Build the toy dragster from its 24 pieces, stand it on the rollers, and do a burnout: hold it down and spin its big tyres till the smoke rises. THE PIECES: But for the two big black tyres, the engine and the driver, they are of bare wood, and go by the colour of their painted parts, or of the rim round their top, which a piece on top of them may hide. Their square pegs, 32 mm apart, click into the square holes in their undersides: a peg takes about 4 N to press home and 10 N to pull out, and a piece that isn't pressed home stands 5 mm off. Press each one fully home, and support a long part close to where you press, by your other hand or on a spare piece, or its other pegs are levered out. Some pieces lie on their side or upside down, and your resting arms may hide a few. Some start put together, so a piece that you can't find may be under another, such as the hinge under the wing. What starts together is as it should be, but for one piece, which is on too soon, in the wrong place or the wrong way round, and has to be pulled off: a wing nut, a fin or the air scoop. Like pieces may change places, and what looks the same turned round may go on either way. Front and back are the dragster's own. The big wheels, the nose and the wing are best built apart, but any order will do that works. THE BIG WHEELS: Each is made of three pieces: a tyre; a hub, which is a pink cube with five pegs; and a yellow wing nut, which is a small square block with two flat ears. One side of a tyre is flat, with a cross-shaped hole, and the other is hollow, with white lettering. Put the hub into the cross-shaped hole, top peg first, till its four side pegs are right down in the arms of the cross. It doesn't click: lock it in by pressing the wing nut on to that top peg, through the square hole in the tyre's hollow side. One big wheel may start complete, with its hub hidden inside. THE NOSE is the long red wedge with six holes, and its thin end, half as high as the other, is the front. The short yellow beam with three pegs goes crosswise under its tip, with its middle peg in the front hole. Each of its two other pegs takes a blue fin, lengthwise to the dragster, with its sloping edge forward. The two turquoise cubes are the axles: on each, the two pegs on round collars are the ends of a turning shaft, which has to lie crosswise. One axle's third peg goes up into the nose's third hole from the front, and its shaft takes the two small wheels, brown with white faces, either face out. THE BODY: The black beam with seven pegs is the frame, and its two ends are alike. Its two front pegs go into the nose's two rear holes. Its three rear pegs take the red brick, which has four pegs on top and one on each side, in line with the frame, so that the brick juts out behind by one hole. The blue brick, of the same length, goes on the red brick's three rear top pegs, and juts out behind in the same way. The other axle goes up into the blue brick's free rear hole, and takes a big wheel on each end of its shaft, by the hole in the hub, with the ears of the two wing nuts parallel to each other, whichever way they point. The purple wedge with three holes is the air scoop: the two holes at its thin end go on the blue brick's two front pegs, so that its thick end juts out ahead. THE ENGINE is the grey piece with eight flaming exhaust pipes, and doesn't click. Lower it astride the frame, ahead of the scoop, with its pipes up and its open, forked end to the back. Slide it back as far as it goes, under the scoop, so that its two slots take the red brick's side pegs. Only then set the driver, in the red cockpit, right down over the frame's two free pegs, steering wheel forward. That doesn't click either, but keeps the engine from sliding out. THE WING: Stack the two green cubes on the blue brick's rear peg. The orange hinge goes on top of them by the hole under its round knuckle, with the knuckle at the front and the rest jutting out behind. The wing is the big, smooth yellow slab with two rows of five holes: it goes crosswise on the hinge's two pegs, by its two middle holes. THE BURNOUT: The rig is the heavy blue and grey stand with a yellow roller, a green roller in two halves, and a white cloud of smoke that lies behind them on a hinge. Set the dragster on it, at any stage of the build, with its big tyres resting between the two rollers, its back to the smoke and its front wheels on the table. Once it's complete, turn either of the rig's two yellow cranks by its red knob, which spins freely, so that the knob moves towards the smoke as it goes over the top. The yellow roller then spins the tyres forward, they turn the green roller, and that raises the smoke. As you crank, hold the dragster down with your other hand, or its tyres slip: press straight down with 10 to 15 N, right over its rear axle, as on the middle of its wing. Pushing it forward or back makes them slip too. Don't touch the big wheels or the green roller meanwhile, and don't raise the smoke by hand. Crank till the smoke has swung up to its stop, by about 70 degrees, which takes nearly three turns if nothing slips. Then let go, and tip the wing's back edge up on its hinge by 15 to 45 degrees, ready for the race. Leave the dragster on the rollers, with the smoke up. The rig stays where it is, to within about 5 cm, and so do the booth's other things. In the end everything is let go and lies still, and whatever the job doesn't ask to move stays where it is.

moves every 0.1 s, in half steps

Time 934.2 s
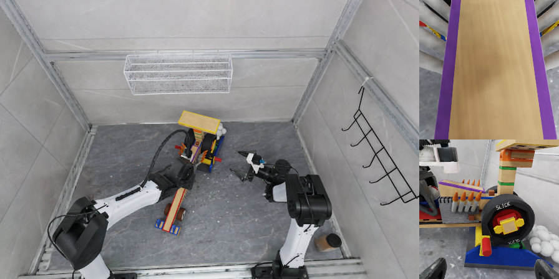C552 R529692369409498542541479589082 L481705359520576562596499470031

L500492498
L500492498
L498492498
L500494498
L500492498
L500492498
L500492498
L500494498
L500496498
L500502500
L500504500
L502508502
L502510502
L502514502
L502514502
L502514502
L502514502
L502514502
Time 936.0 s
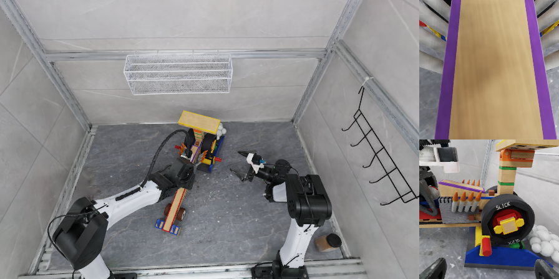C552 R529692369409498542541479589082 L481705359520576562596499470031

L502514502
L500512502
L500512502
L500512502
L500512502
L500512502
L500512502
L500512502
L500512502
L500506500
L500498500
L500498500500500500517
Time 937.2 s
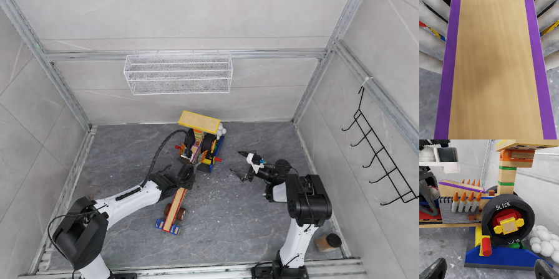C552 R529692369409498542541479589082 L481705359520576562596499470033

L500498500500500500517
L500498500500500500513
hold
hold
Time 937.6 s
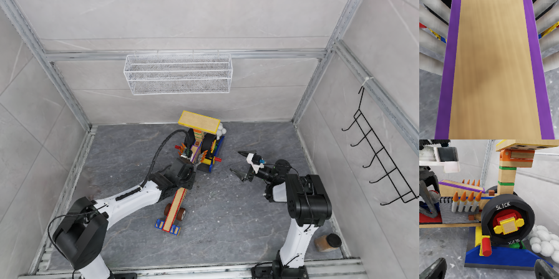C552 R529692369409498542541479589082 L481705360520575562596499470047

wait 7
R490498504496498492494 L489484475498498502500
R482496505493494482494 L480468451494496506500
R482492507493494482489 L480462447494496504500
R481500511485492475488 L474442445500494502500
